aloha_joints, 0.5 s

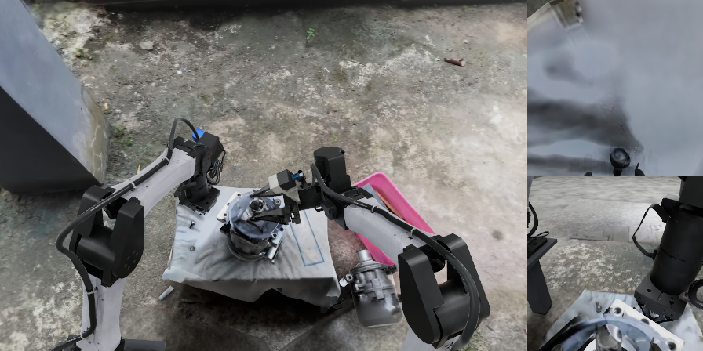R joints 23 112 70 2 -74 -38, 335 12 404, -18 97 -17, 98 19 0, 49. L joints -20 129 100 -68 1 0, 379 173 256, -10 4 -99, -34 -94 0, 22. Camera 37 -3 1085, 49 1 -87, 6 -100 2
[-0.347, 2.253, 1.752, -1.190, 0.010, 0.007, 0.24, 0.410, 1.962, 1.226, 0.036, -1.285, -0.666, 0.53]

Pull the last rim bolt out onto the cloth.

[-0.344, 2.187, 1.827, -1.263, 0.009, 0.008, 0.24, 0.390, 1.932, 1.245, -0.018, -1.289, -0.711, 0.74]
